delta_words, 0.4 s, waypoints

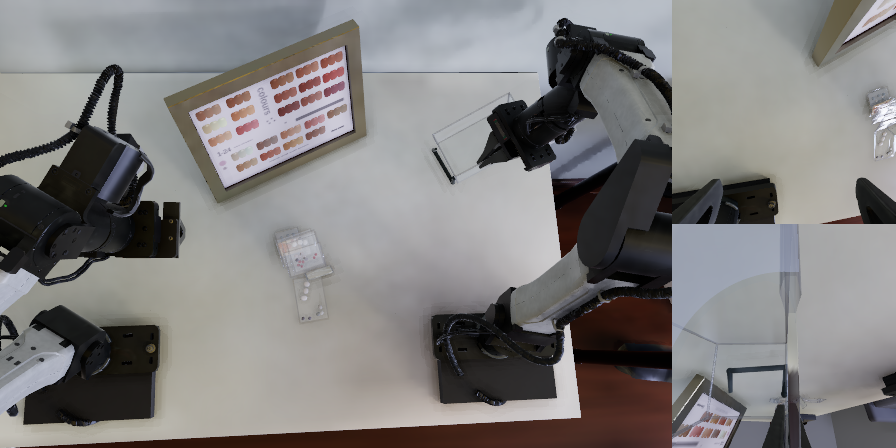R 290 777 275, -40 90 -20, 42 -1 -91, 3. L -206 714 142, 15 98 15, 99 -15 -2, 94. Camera 867, 7 97 21, 100 -7 0

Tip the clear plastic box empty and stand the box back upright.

R up 8 near 4 tipnear 6 cw 11 tipleft 20 close 3 L right 27 down 30 near 18 tipnear 2 ccw 2 tipright 2
